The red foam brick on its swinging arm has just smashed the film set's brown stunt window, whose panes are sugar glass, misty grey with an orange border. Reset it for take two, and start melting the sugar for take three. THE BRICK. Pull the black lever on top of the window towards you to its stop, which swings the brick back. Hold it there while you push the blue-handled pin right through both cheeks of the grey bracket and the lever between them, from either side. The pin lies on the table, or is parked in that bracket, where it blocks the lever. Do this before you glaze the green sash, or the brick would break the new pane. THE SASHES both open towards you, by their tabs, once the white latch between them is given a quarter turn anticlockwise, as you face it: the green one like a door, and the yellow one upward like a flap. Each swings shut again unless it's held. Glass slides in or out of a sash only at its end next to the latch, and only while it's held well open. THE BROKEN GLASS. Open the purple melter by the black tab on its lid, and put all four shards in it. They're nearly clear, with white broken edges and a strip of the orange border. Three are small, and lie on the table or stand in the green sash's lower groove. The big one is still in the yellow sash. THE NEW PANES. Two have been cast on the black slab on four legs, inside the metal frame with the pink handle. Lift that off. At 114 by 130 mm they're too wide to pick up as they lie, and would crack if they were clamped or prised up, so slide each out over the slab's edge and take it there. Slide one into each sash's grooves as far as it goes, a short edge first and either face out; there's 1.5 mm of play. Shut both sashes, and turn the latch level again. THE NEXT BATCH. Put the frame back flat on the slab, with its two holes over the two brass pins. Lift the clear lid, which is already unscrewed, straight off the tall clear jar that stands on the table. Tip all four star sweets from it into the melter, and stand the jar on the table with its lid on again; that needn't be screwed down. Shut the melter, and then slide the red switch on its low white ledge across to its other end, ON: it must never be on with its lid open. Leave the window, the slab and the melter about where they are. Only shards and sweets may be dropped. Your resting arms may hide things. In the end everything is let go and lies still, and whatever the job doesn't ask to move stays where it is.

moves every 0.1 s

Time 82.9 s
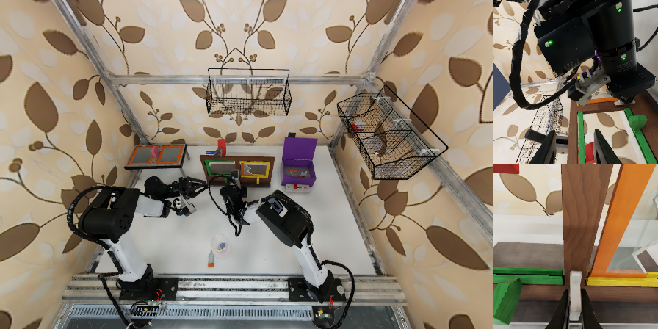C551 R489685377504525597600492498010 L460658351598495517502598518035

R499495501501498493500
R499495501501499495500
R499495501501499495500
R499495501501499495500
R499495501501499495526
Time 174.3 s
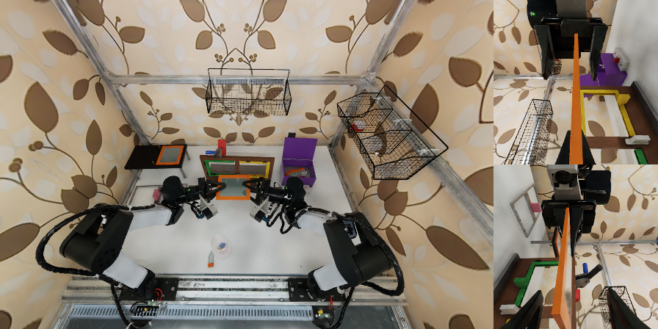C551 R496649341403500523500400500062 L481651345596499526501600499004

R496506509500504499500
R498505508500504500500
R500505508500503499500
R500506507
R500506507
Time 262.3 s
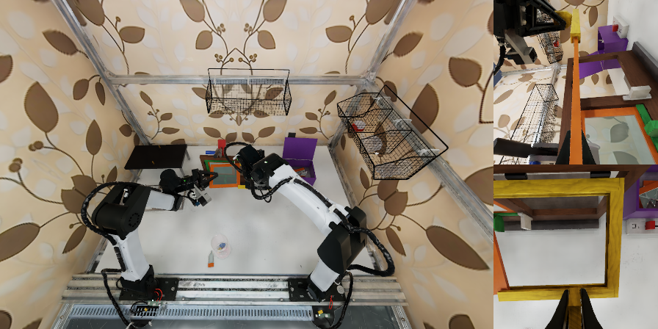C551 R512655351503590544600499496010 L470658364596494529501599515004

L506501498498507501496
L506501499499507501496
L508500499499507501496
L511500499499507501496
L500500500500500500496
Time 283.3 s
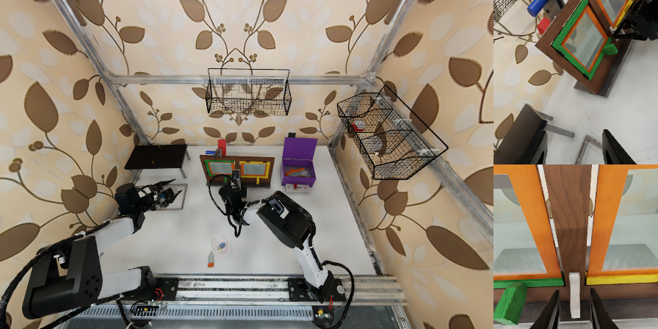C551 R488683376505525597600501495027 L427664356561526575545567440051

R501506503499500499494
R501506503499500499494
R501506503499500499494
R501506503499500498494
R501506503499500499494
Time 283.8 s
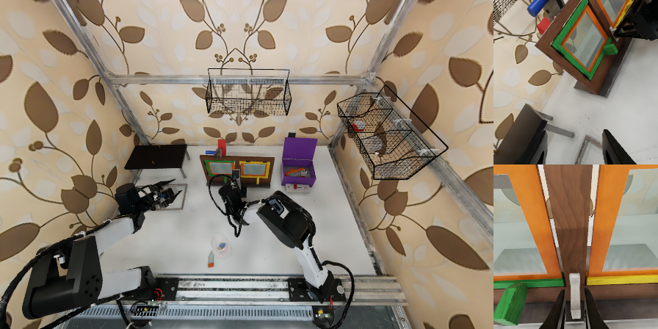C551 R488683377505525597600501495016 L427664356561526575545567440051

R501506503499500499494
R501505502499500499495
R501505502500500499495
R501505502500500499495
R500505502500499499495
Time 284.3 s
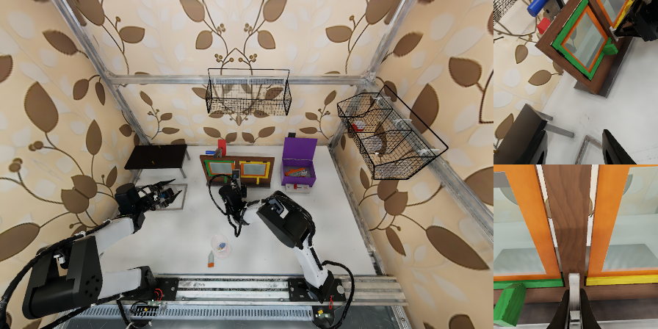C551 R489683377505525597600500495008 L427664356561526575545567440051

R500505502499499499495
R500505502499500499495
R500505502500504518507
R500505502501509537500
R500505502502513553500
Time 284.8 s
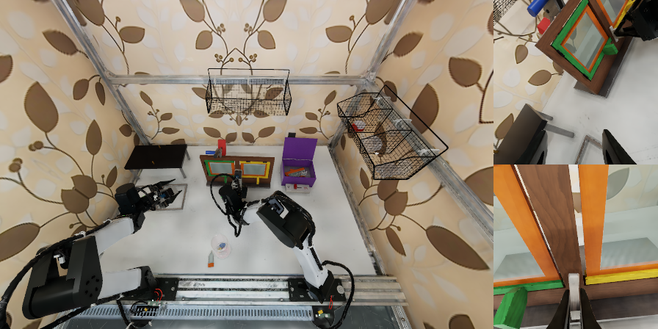C551 R489683377505525597598516490009 L427664356561526575545567440051

R500505502503515562500
R499505502503515567507
R499504502503516570500
R498504502504516572500
R498503502504516572507
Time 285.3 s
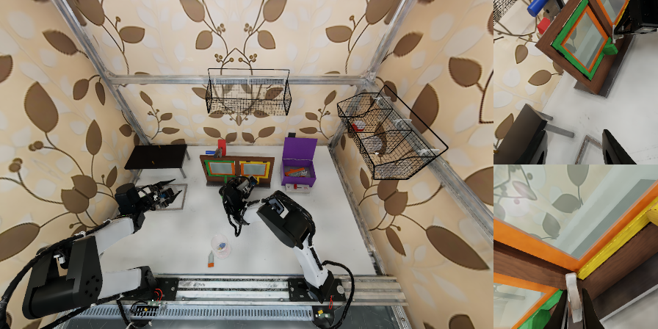C551 R490683377507525597559577476012 L427664356561526575545567440051

R497503502504516573500
R497502502504516573500
R496501501503511554500
R496501501502506535507
R496500501502503520500
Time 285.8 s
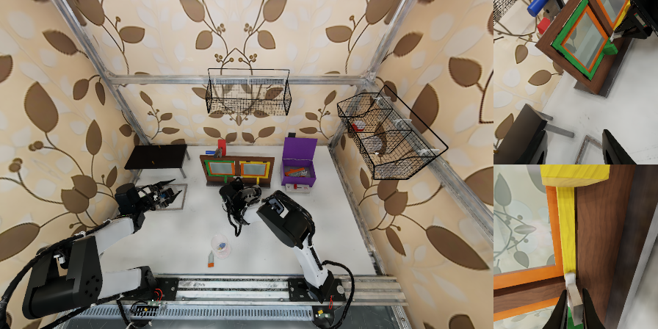C551 R490684377507526596499597474013 L427664356561526575545567440051

R497500501501501512500
R497500501501500510500
R497499502501500510500
R497500501501500510500
R497500501501500510500
R497499501501500509500
R497499501501500509500
R497500501501500509500
R497499502501500509500
R497500502501500509500
R497500501501500509500
R497499501501500509500
R497499501501500509500
R497499501501500509500
R497499501501500509500
R497500501501500509500
R497499501501500509500
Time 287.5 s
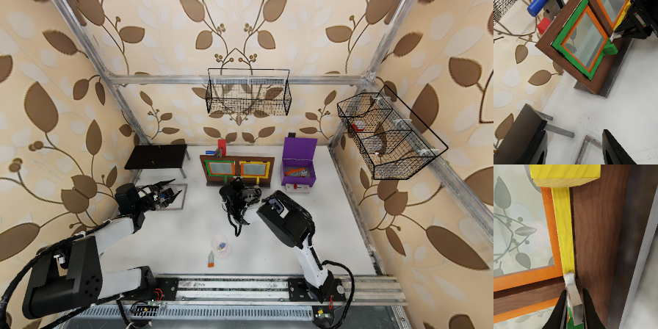C551 R490684377507526596496597474014 L427664356561526575545567440051

R497499501501500508500
R497499501501500507500
R497499501501500507523 L493503500496494497500
R497499501501500507523 L486505500492488494500
R499500501501500502514 L479507499488483492500
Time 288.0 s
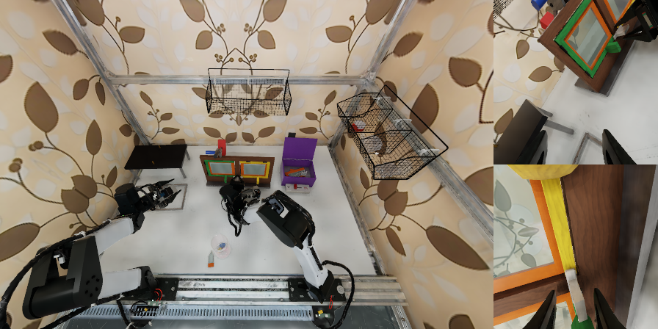C551 R489683377504525597486596476036 L425665356558528577549563440051

R501503500 L476509497486480491500
R502500485499500496500 L476510496486479490500
R501498471498500494500 L477513495485479490500
R504499470498500493500 L482513495487483492500
R503489471498497489500 L482512495487482491500
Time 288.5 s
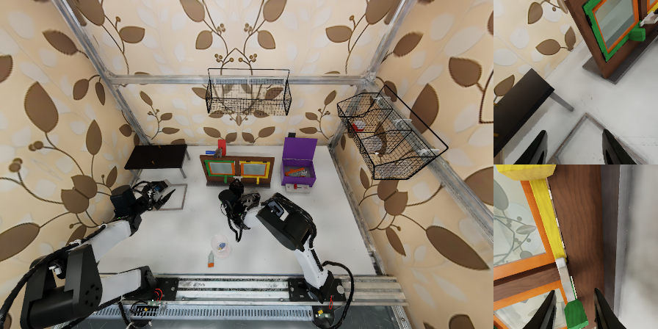C551 R487684371502526596485596474036 L417666357543534583567549445051

R506482476499494485500 L480512494487481491500
R509482480497491479500 L476512494486479490500
R507484481496487474500 L474513494485477490500
R502487481495483470500 L474513495485477490500
R501491480494481468500 L474510496485477490500
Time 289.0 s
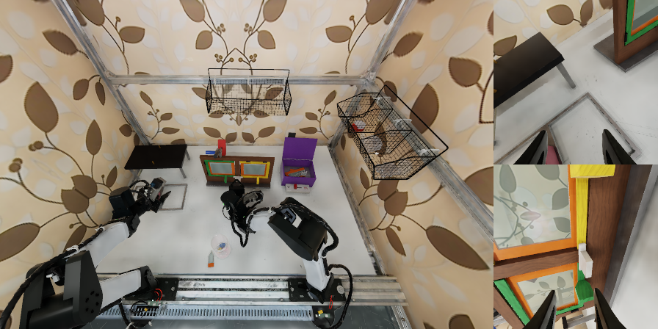C551 R488676366494528596502596472036 L409672355527546584584532456051

R500493478494480467500 L473506497487476490500
R500494477495479467500 L472503498488476491500
R500495476495478467500 L472503498488476491500
R499496475496478467500 L472503498487476491500
R498497473497477468500 L472504498487476491500
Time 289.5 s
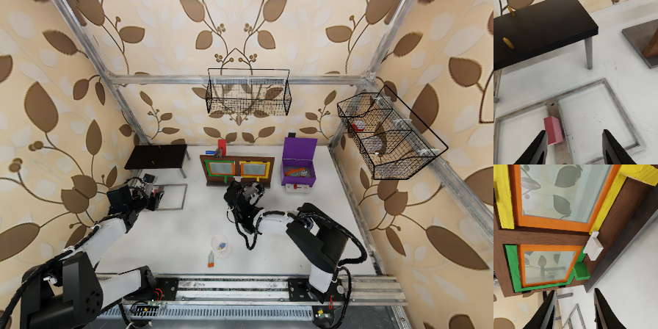C551 R487671360481535592533590473036 L400673355511558581596516476051

R498497472497477468500 L472507496486476490500
R499498471498477468500 L474512495486477490500
R499497471498477468500 L475514495486478491500
R500498469499476469500 L481517497489482493500
R501499468499476469500 L484520499492486495500
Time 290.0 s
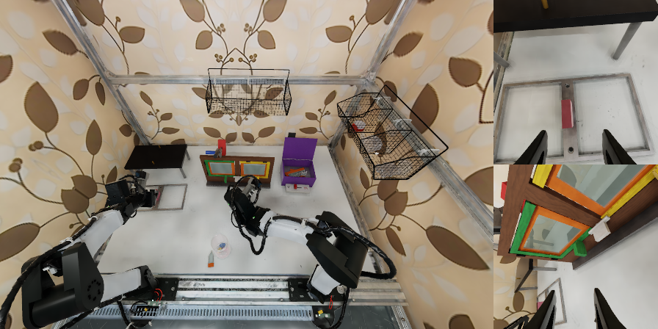C551 R484666352468543585561578483036 L392678354499569572600503498051

R501498468500475470500 L490521501495491497500
R501499467501475470500 L492520503498494499500
R501498467502475471540 L494513505501496501500
R501496467503474472540 L495508505503497501500
R501494467503474473538 L497504502503498501500
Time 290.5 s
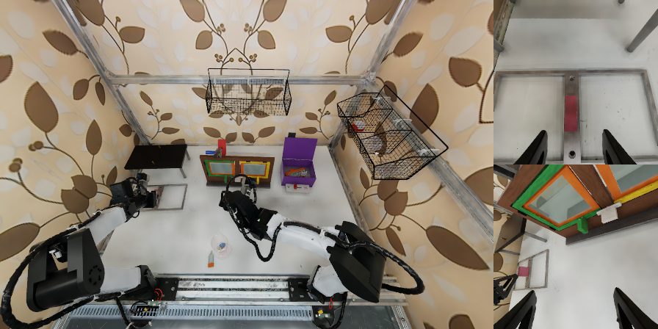C551 R483664341458552575580560503079 L391684355498573569600500503051

R501492467504473474517 L498502501
R500489466505473476509 L498502500
R500488466505473477500 L498503499
R501488465506472478500 L499503498
R502488465506472478500 L499504498
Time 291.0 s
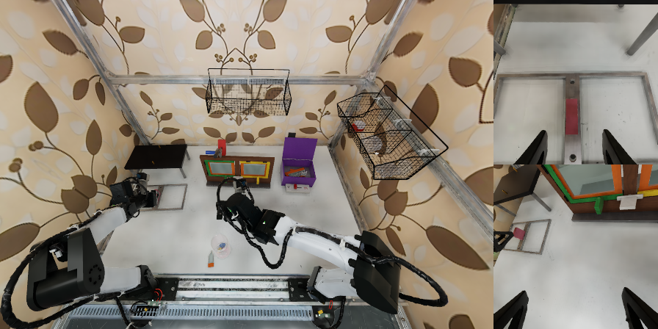C551 R481660330450560563586542529092 L390684356497572570600501503051

R503489464506472479500 L499504498
R503489464507471479500 L499504497
R503489463507471480500 L499504498
R504489463507470481500 L499504497
R504489463508470482500 L499504498
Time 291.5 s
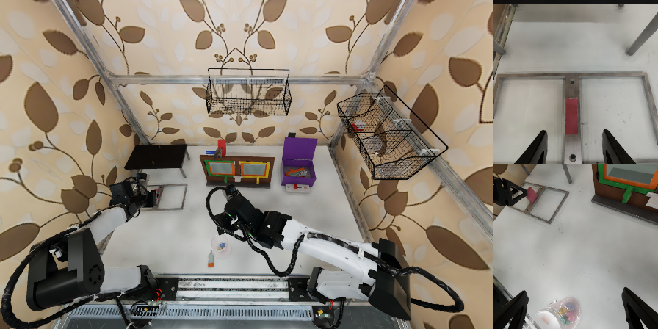C551 R480656318444567549579525557092 L390684356497572570600501503051

R505489462508470483500 L499504498
R504489461508470484500 L499504498
R504489461508470484500 L499504498
R504489463508470485500 L499504498
R504489463508470486500 L499503498
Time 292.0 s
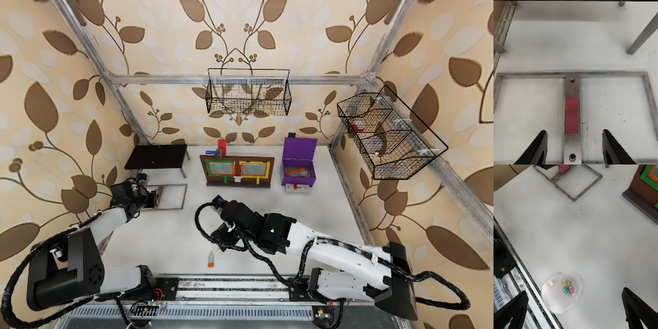C551 R478652305440573534559511580092 L390685355497572570600501503051

R505495467508472488500 L499502499
R504501471507475489500
R504511479506481491500
R502514486505486493500
R502516491505489495500
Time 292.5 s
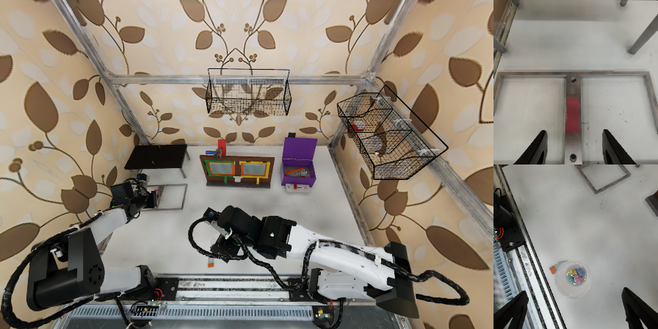C551 R477653298440576524542504591092 L390685355496571570600501504051

R502519494504492495500
R501519496503493496500
R499515497503494497500
R499515497503494497500
R499515497503495497500
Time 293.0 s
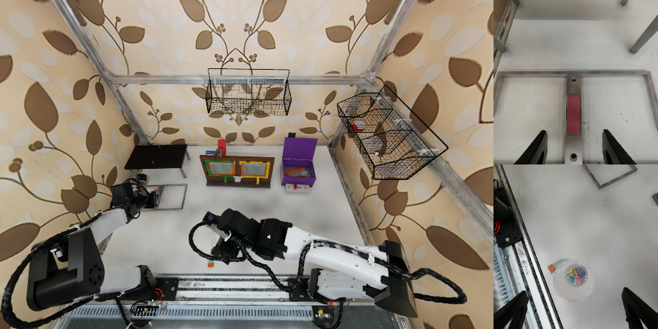C551 R477657297440577523540503592092 L390685355496571570600501504051

R500516497503495497500
R500514497503495497500
R501512497503495497500
R501508497503495497500
R502507497503495497500
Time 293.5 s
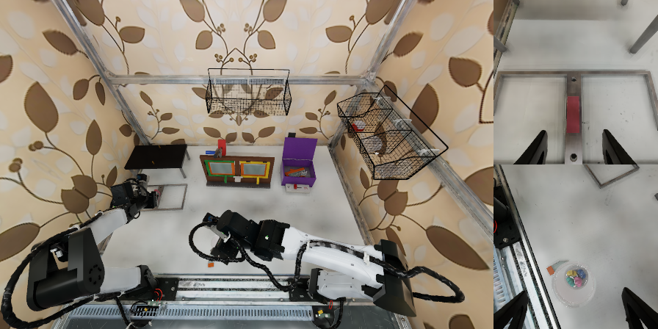C551 R476659297440576523540503592092 L390685355496571570600501504051

R503507497503495497500
R503508496503495496500
R504508496503495496500
R504508496503495496500
R504508496503495496500
R504508496503495496500
R504508496503495496500
R504508496503495496500
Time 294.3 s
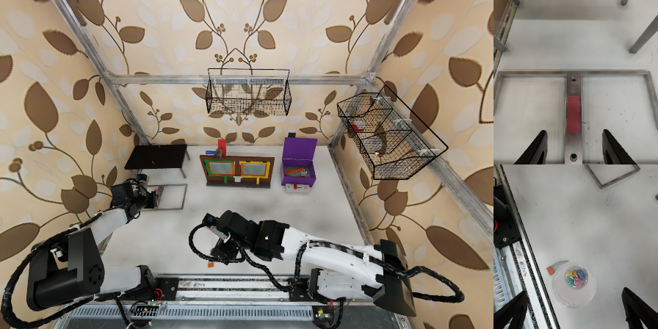C551 R476660297440576523538502592092 L390685355496571570600501504051

R504507497502496497500
R503504499502497498500
R502502499
hold
hold
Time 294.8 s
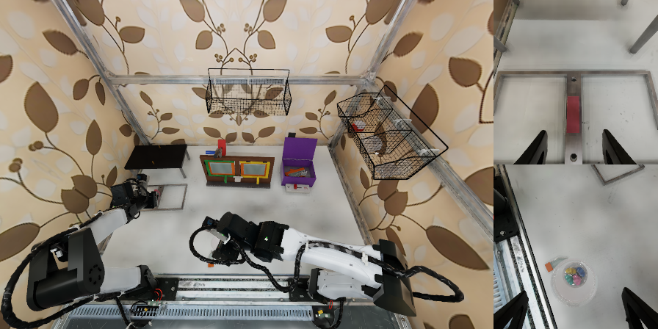C551 R477661296441577523535500594092 L390685355496571570600501504051

hold
L499506504500500500493
L499512508499499500493
L498517511499499500495
L497518513
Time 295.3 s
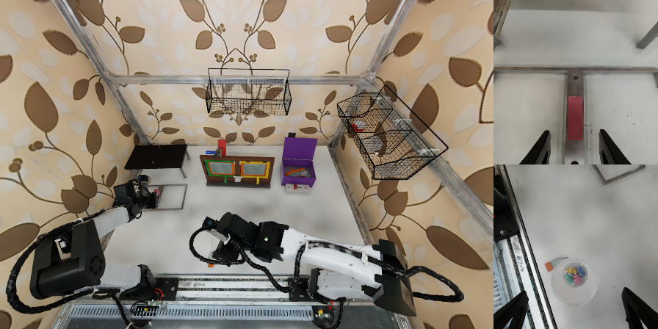C551 R477662296441577522535500594092 L389690356496573568600500506045

L497513515
L498510516503500502500
L499504514504500502500
L499500512504500502500
L499496509503500501493
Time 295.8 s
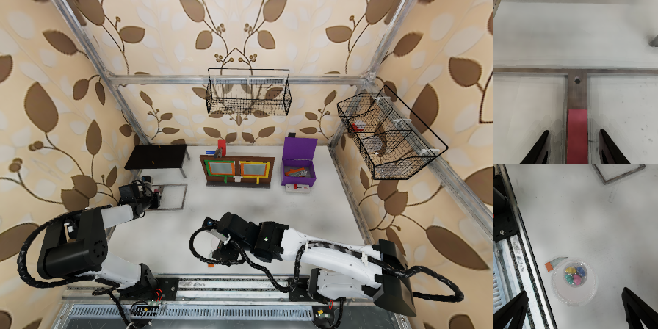C551 R477662296441577522535500594092 L389695359495573568600501506043

L499496507502500501493
L500497505501500500486
L500497505501500501486
L500497505501500501486
L500497505501500501486
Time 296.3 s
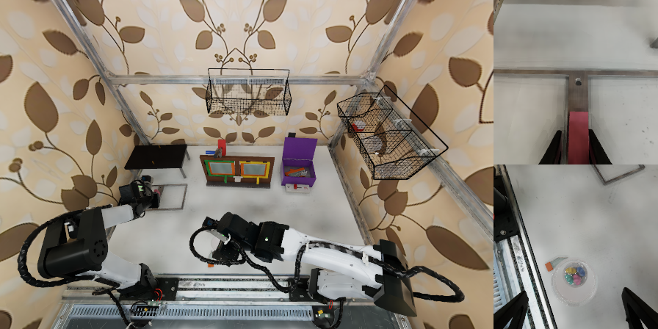C551 R477661296441577522535500594092 L389695360495573568600501506020

L500497505501500500486
L500497505501500500489
L499497504501500500491
L499497504501500500495
L499497504501500500495
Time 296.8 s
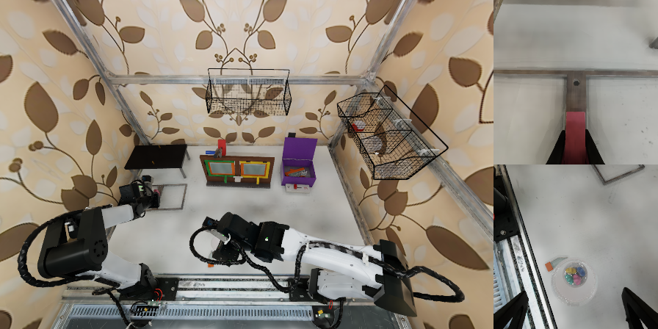C551 R477661296441577522535500594092 L389695360495573569600501506014

L499482504501500500494
L499467504
L500453504
L500440504503500501490
L499450506504501502490
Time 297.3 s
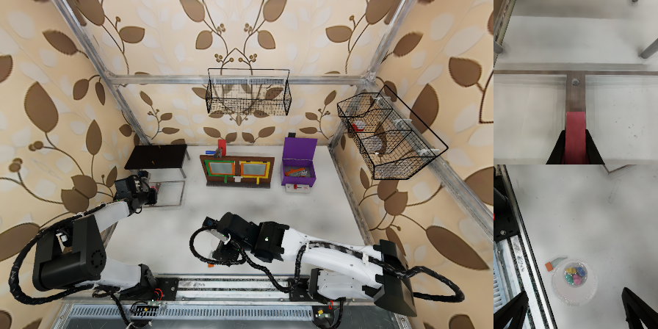C551 R477661296441577522535500594092 L388686360495574568600501507014

L500467504503501501490
L501485501
L502490500
L501487503503501501490
L500485505505501502490
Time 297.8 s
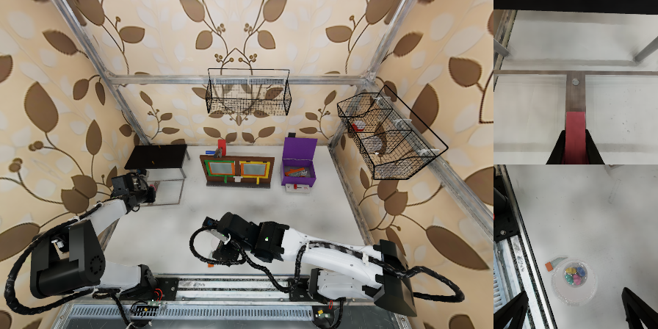C551 R477661296441577522535500594092 L389684359495575566600500507014

L500484506505501502490
L500484506505501502490
L500484506505501502490
L500484506505501502490
L500484506505501502490
L499484506505501502490
L499485506505501501490
L498488505504500501490
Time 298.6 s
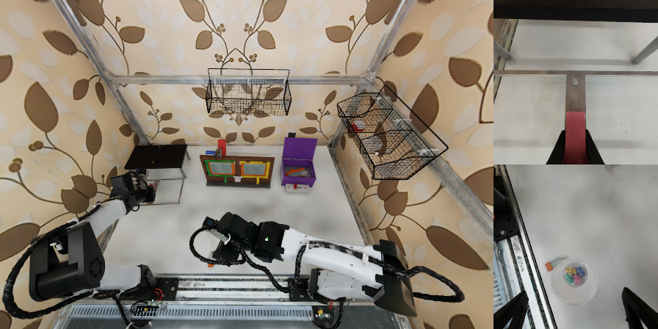C551 R477661296441577522535500594092 L389682360495574567600501507014

L499491505503500501490
L499491505503500501490
L499491505503500501490
L499491505503501501490
L498491505503501501490
L498492505503500501490
L498492505
L499493504
L499493504
L498493504
L499493504
L497478492503501500490
L495464480
L494449482
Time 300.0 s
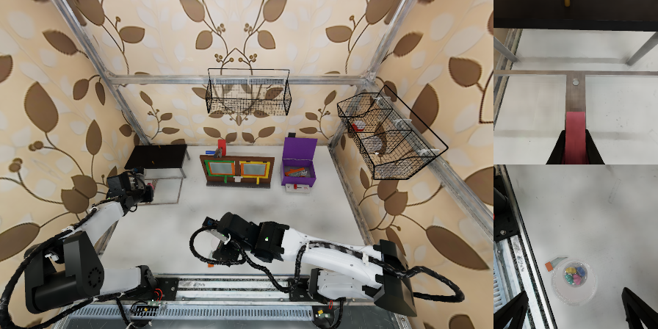C551 R477661296441577522535500594092 L389675357494572569600502507014

L494445490501503499490
L495447508498504498490
L498453517496504497490
L499463526494504497490
L499475532493503496490
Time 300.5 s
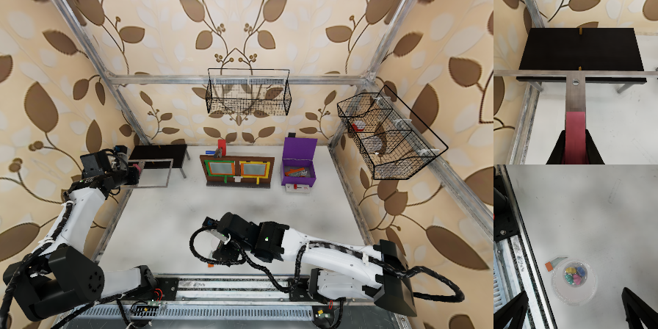C551 R477661296441577522535500594092 L384648365493567574600504506014

L500493535492503496490
L503504537493502496490
L504509536494502497490
L502510538495500497490
L499507541497499498490
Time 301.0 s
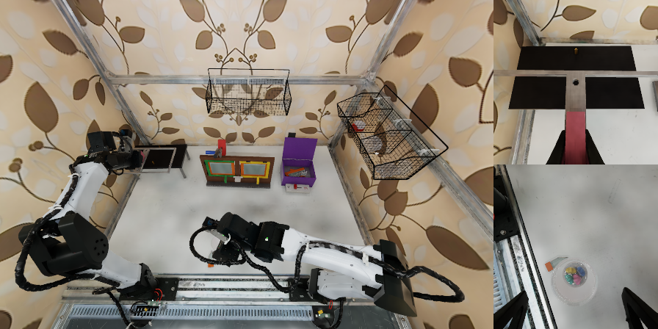C551 R477661296441577522535500594092 L385646381497571571600502503014

L497506543
L497507544
L497508544
L498509541
L498510529497499499490
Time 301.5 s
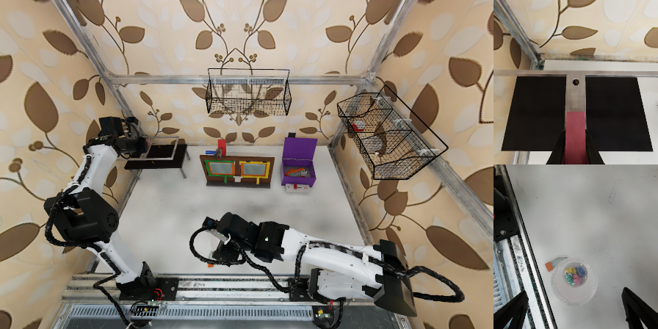C551 R477661296441577522535500594092 L384645399497570571600502503014

L499515522497499499490
L498518518497499499490
L498519519497499499490
L498518516497499499490
L499519510497499499490
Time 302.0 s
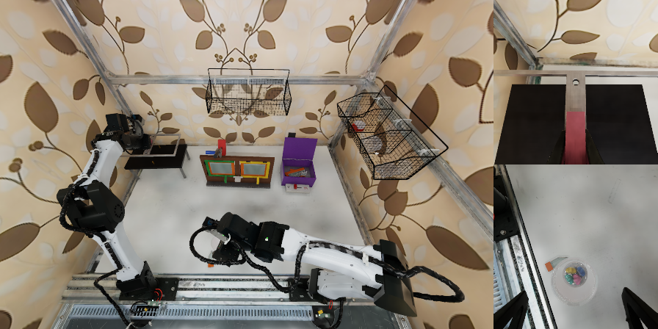C551 R477661296441577522535500594092 L384648405497571570600502503014

L499519505
L499519504
L499522504
L499524504
L499525504
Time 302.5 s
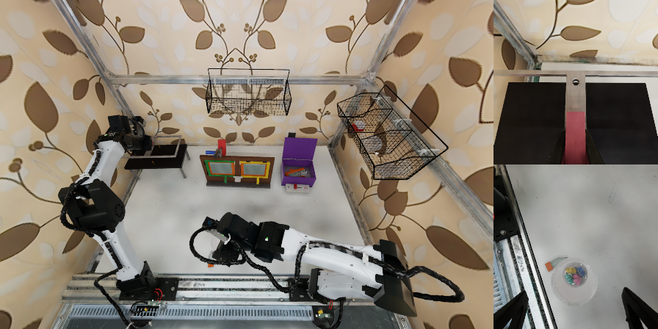C551 R477661296441577522535500594092 L384651405496572570600501504014

L499521504
L499517505
L499514504
L499513504
L499513504
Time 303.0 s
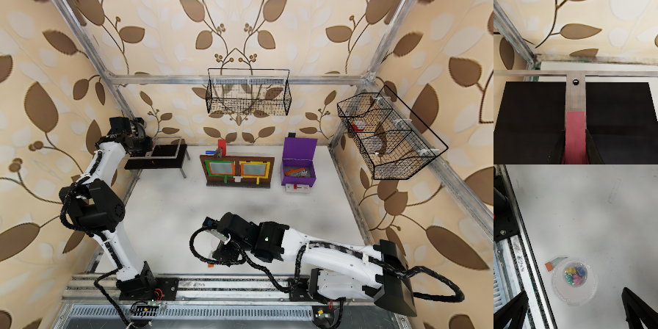C551 R477661296441577522535500594092 L384652405496572570600502504014

L499513503
L499513503
L499514503
L499513503
L499513503
L499514503
L499514503
L499513503
L499514503
L499514503
L499514503
L499514503
L499514503
L499513503
L499511502
